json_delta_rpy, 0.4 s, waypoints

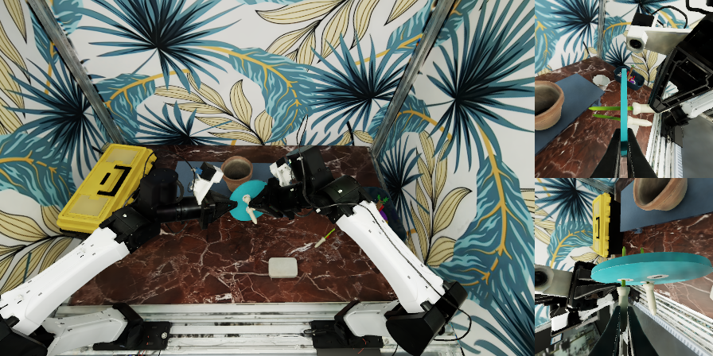R 239 -40 331, 20 78 -60, 1 -61 -79, 10. L 256 20 310, 33 -88 -33, -85 -43 30, 6. Camera -115 -56 882, 62 -2 -78, -1 -100 2

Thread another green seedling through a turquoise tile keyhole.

{"right": {"position": {"x": 9.2, "y": 4.6, "z": -2.3}, "rotation": {"roll": 0.2, "pitch": -0.7, "yaw": -0.1}, "grip": 0.00}, "left": {"position": {"x": 0.0, "y": -0.1, "z": 0.1}, "rotation": {"roll": 0.2, "pitch": 0.3, "yaw": -0.3}, "grip": 0.00}}
